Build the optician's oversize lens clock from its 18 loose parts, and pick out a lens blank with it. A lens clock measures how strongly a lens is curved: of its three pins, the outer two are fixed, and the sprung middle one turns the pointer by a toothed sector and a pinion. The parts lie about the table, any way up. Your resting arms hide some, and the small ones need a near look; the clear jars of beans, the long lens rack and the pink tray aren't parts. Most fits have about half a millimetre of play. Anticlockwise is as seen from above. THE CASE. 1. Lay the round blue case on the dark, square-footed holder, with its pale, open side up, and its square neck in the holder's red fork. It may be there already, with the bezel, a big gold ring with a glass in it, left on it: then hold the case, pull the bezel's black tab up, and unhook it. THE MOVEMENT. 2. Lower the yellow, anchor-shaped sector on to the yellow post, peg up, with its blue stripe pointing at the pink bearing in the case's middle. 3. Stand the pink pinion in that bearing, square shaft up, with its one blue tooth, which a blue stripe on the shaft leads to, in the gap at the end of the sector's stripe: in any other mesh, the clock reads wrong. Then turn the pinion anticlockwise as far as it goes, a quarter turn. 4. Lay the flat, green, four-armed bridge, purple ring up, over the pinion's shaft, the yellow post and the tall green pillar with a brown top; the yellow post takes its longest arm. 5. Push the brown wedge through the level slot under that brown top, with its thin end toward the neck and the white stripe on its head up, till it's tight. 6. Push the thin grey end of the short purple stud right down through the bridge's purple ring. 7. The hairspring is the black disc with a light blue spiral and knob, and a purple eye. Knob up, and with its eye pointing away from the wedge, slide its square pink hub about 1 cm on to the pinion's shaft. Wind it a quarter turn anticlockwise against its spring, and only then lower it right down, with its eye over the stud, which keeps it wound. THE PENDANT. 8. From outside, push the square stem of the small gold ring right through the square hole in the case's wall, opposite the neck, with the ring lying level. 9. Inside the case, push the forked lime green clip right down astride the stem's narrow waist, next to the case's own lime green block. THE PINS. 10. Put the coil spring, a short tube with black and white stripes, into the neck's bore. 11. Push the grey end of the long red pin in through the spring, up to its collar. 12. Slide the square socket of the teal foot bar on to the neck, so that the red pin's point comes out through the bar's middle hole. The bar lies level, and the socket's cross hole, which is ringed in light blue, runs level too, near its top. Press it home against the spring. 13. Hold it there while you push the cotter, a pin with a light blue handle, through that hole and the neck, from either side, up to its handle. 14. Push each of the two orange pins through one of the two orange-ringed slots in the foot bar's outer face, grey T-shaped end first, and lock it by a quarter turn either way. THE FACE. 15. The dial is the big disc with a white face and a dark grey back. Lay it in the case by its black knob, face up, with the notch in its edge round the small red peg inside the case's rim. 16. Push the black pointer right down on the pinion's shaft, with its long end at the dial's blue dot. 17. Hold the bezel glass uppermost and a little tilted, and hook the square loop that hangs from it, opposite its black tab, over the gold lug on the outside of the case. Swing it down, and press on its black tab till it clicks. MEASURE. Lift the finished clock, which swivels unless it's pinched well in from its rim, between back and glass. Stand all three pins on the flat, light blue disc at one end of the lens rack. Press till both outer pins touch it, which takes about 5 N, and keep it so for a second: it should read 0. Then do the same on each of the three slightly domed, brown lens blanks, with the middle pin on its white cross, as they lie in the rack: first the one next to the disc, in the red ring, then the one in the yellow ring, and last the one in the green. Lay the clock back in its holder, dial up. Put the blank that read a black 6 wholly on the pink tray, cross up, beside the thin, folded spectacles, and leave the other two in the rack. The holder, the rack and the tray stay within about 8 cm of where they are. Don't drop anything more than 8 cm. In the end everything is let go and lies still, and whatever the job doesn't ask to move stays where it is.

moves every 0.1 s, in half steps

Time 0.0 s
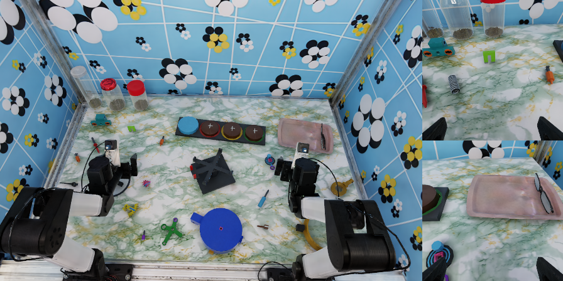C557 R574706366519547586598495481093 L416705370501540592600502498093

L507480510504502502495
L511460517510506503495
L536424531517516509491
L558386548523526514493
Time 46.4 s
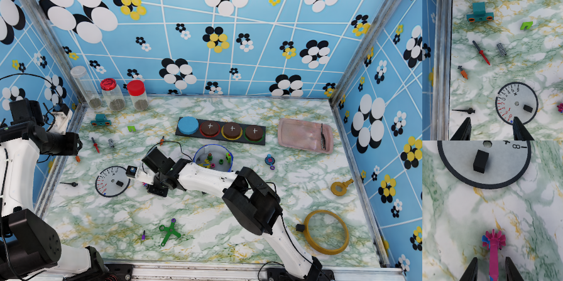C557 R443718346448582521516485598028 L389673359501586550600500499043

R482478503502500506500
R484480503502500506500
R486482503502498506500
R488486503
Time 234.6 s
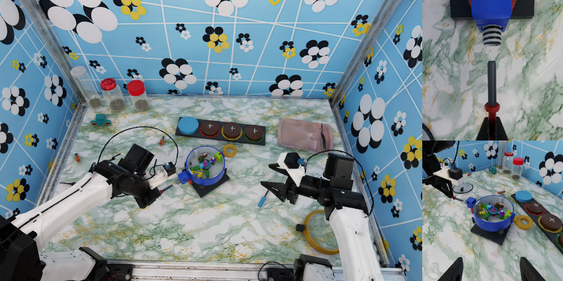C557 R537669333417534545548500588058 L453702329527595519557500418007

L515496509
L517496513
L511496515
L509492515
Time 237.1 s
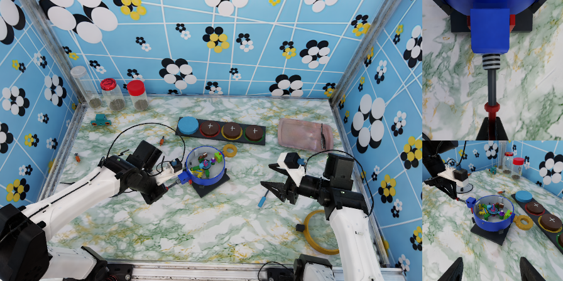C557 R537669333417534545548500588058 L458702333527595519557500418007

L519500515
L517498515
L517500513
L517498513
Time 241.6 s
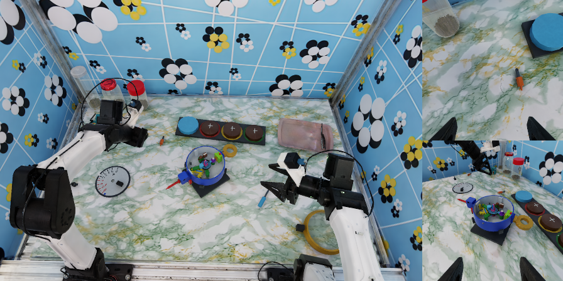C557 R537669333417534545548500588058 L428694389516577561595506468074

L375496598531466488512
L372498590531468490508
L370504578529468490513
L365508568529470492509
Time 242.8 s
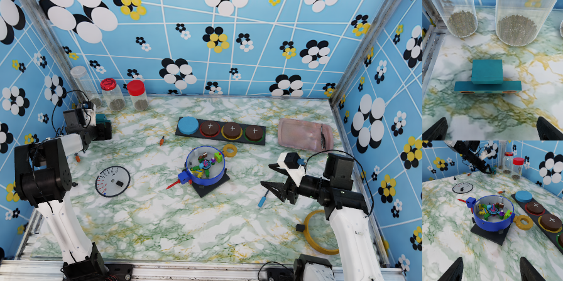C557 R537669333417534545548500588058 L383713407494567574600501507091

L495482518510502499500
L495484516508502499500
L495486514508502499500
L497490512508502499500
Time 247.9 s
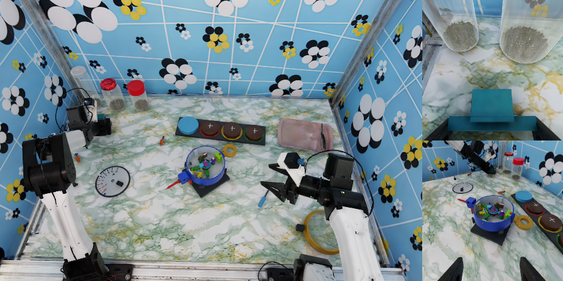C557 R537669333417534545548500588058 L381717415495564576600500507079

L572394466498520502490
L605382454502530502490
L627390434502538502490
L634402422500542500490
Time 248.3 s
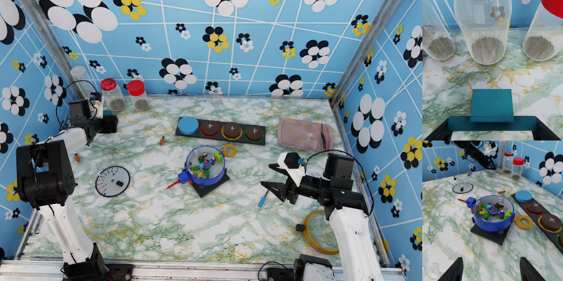C557 R537669333417534545548500588058 L396703409504564577600501495079

L629418408498544500490
L625426400498544500490
L620432391498544500490
L620438385498546500490
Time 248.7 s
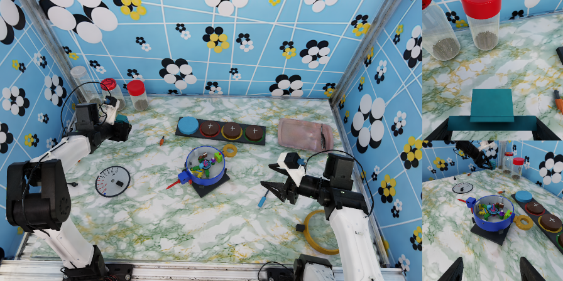C557 R537669333417534545548500588058 L412695396517565574597501477079

L615446377500546500490
L611452371500546500490
L602464362498546500490
L598470358498548498490
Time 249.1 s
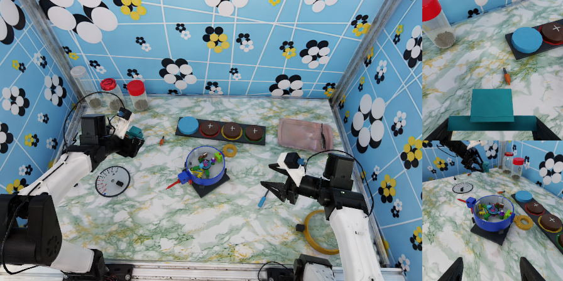C557 R537669333417534545548500588058 L431688375534565568589501455079

L589480353498548498490
L585490347498548498490
L578500342500550498490
L572506340500550498490
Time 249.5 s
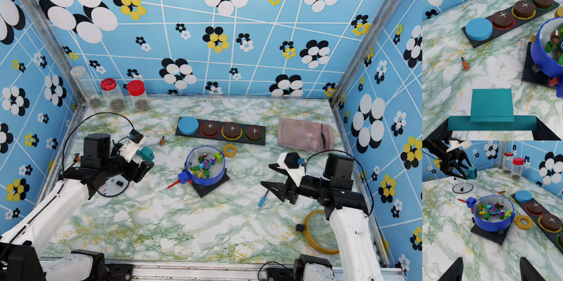C557 R537669333417534545548500588058 L443687353548565559577502436079

L559514351498546496490
L550518364498544496490
L536532393498536496490
L528540418498528498490
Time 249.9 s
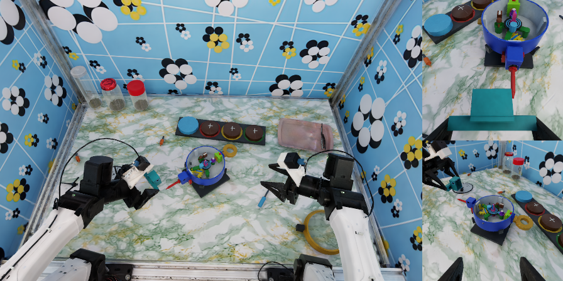C557 R537669333417534545548500588058 L450692334558564550564502423079

L518548446498520498490
L514544469500514498490
L511532487504510496490
L514522497508508493490
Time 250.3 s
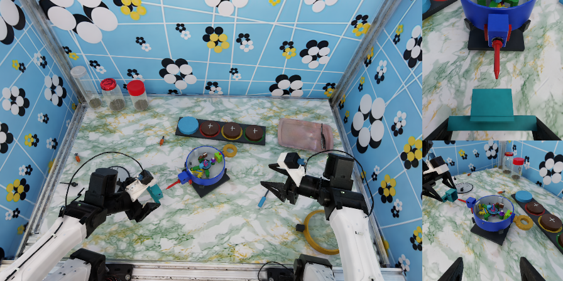C557 R537669333417534545548500588058 L450702329559567544561499420079

L514506501510508493490
L512492501510508493490
L512480503508508493490
L512480499506508494490
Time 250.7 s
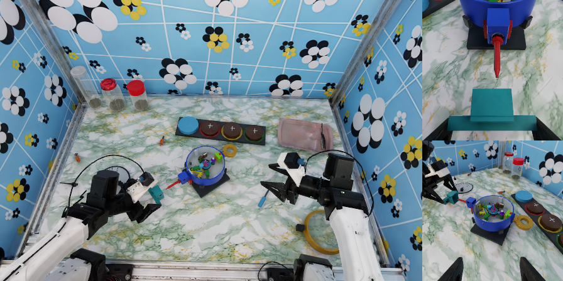C557 R537669333417534545548500588058 L451704329560566545560500420079

L510484497506508496490
L510482497506506496490
L508484499506506496490
L506486500504504498490
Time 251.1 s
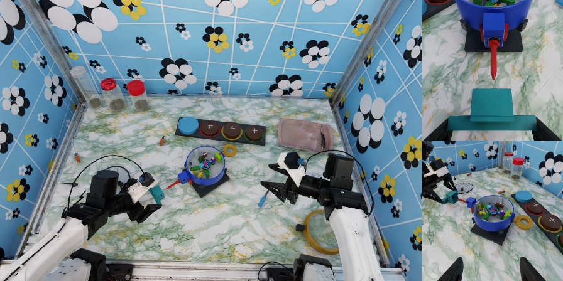C557 R537669333417534545548500588058 L452703329562565544558500419079

L504490500
L502492502
L502494502
L502496502
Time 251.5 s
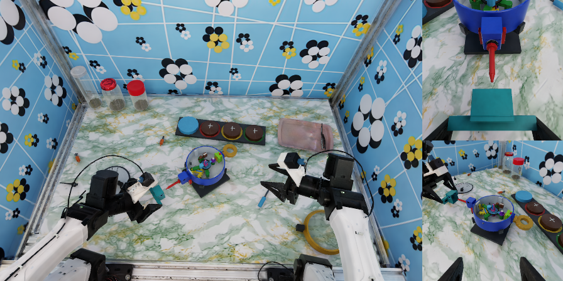C557 R537669333417534545548500588058 L452702329563564544557500418079

hold
hold
hold
hold
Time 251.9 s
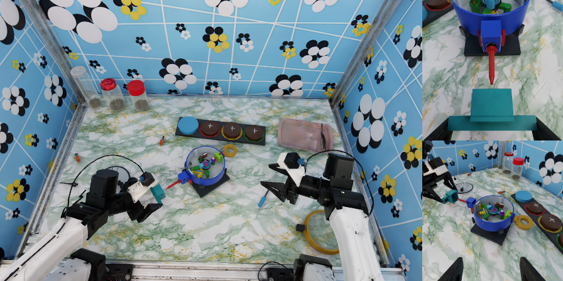C557 R537669333417534545548500588058 L452701329563564545557501418079

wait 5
R496510502486504501495
R494522504472508500495
R490544507448518498494
R486560507427526495500
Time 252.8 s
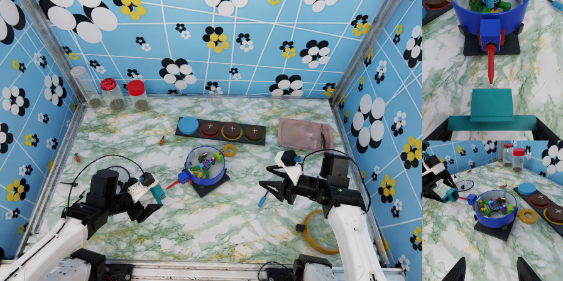C557 R535673333419540543551512585052 L452702329563564544557501418079

R488570503415538490495
R492576503409546487500
R500578498408554481500
R504580496410560477500
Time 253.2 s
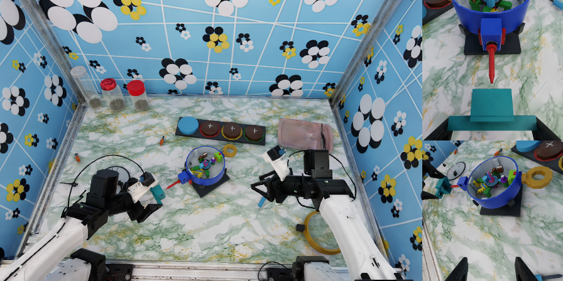C557 R532683332426558534562539568048 L452702329563564544557501418079

R511578491416568470495
R515578487421572466495
R523572486429578459494
R529568486434582455500
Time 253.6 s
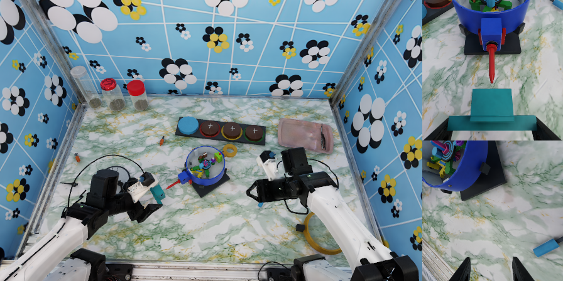C557 R531696329447582522584547525042 L452702329562564544557501418079

R537560487448586448495
R541554487458590443500
R547544488471592438500
R552534492483594435500
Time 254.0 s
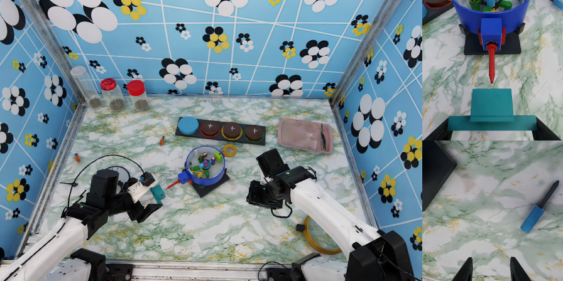C557 R533704325477596515595525483038 L452702329562564544557501418079

R554528502497588440500
R555524508510578443500
R549526512513558457500
R539526517512540469500
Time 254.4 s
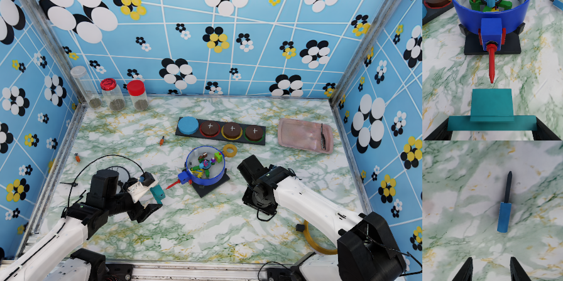C557 R536709325504599516589504454038 L452702329562564544557501418079

R531518516511526481500
R525512510507514485500
R520508504505508488500
R518506503505506488500
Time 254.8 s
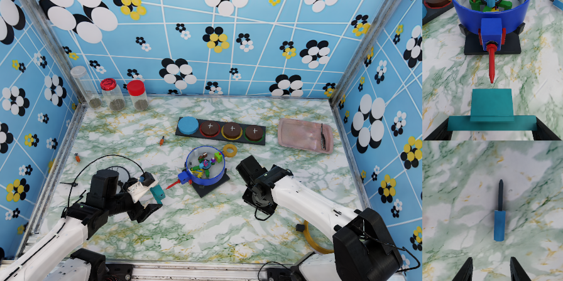C557 R538710326508598519586503448038 L452702329562564544557501418079

R518506501503504490500
R518506501503504490500
R516506499501502490500
R510502501502502494500
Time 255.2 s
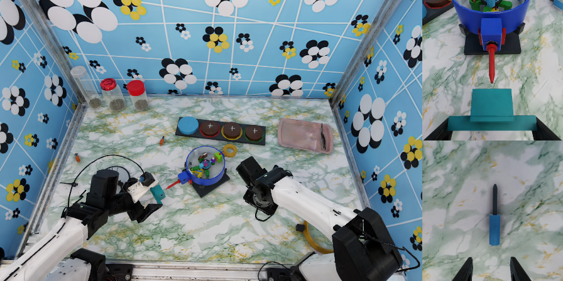C557 R539711327511597520585501447038 L452702329562564544557501418079

R506502500
hold
hold
hold
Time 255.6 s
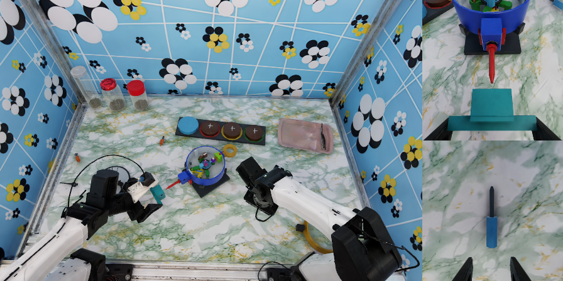C557 R540711327513597520584500446038 L452702329562564544557501418079

hold
R498514502
R500526504
R500530504
R501528508
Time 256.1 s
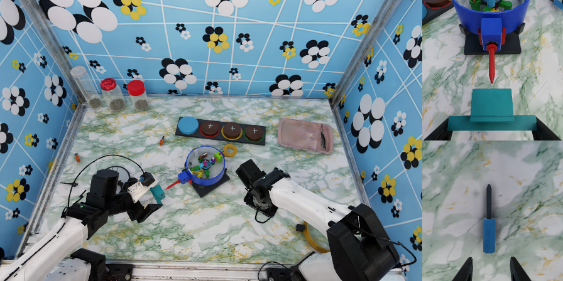C557 R541715326514597519584498446038 L452702329562564544557501418079

R499520512
R499518514
R499516512
R501516510
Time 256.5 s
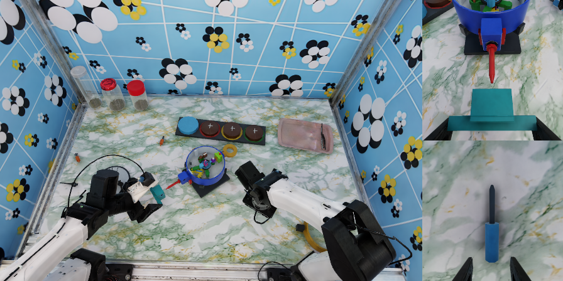C557 R540718327513597520584499446038 L452702329562564544557501418079

R503518510
R505518510
R505514510
R503506508
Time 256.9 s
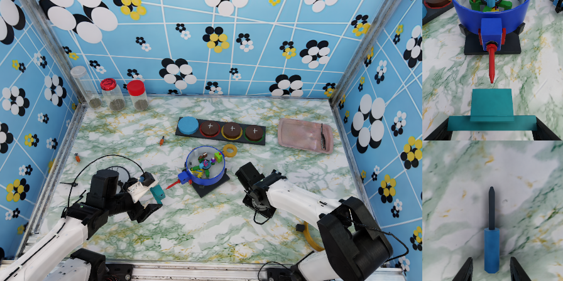C557 R540720327513597520584499446038 L452702329562564544557501418079

R500502506
R502502506
R502502504
R502502504
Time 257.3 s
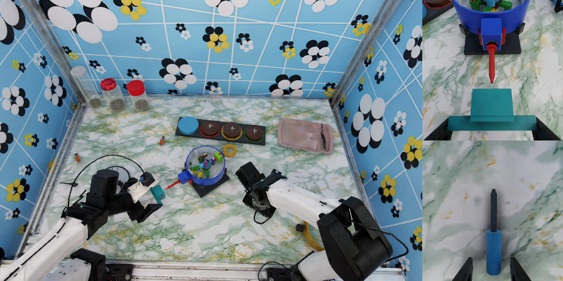C557 R540720328513597520584500446038 L452702329562564544557501418079

hold
hold
hold
R498500498498500502462
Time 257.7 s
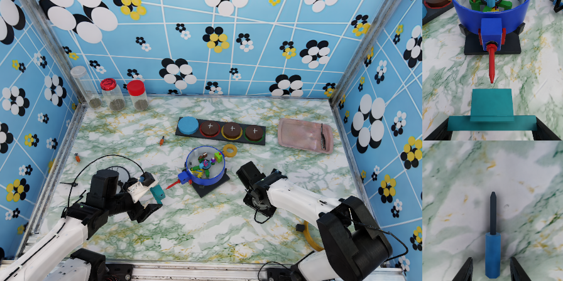C557 R541720328513597520585500447028 L452702329562564544557501418079

R498500498498500502462
R498500498498500502483
R498500498498500500488
R498500498498500500488
R498500498498500500488
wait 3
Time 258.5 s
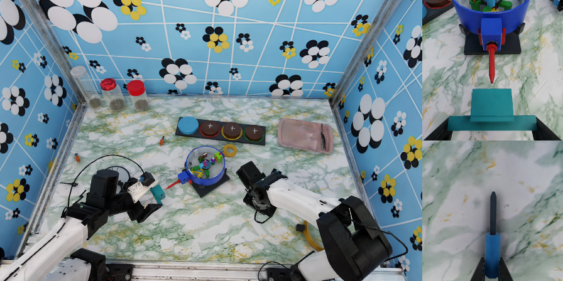C557 R541720328513597520585500447013 L452702329562564544557501418079

hold
hold
hold
R498480500
R498458498
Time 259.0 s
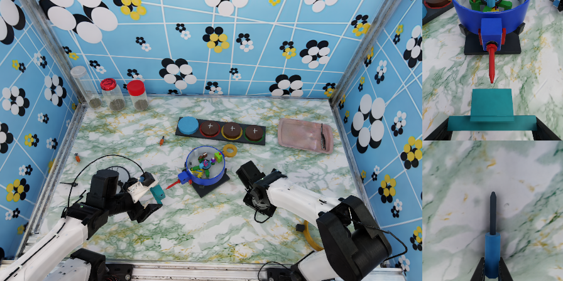C557 R541720328513597518585499447013 L452702329562564544557501418079

R491434509506498506490
R483412519515496509490
R456394531524482520490
R431386541528470528490
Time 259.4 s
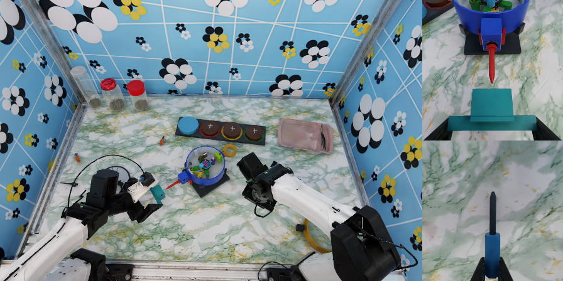C557 R536708331505597524586508450013 L452702329562564544557501418079

R404384535529452534490
R386384527529438538490
R372388510527424538490
R364388500529416540490
